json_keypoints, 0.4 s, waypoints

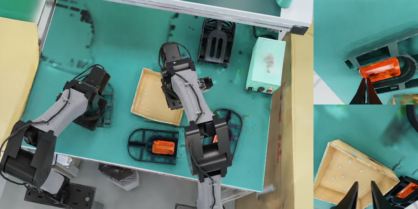R 350 -64 57, -1 0 -100, -88 -48 1, 26. L 244 175 33, -3 0 -100, 97 -24 -3, 3. Camera -41 -86 1262, 29 6 -96, 19 -98 0
{"right": {"points": [350.4, -64.2, 176.5, 369.8, -53.3, 56.4, 329.5, -75.3, 56.7]}, "left": {"points": [248.0, 175.3, 153.2, 255.8, 172.4, 32.9, 233.0, 178.0, 33.6]}}

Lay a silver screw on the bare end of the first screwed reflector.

{"right": {"points": [354.3, -58.3, 161.9, 373.6, -46.6, 41.7, 333.7, -70.1, 42.0]}, "left": {"points": [247.2, 177.4, 152.9, 255.6, 174.6, 32.8, 236.3, 179.6, 33.0]}}
